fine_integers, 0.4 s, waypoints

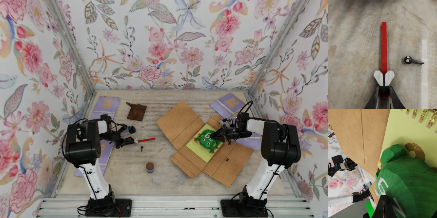R 344 -212 60, 16 83 -53, -22 -49 -84, 0. L 334 242 18, 15 -69 -71, -98 -21 0, 13. Camera -136 65 878, 64 -1 -77, 0 -100 1
34407,-21211,5972,-21018,3353,-325,0,33354,24169,1849,19678,-15918,8120,1290

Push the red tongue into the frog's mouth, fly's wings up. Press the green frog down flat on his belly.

33682,-22125,3906,-21917,3736,-33,0,30706,22588,7950,20340,-15791,8682,0
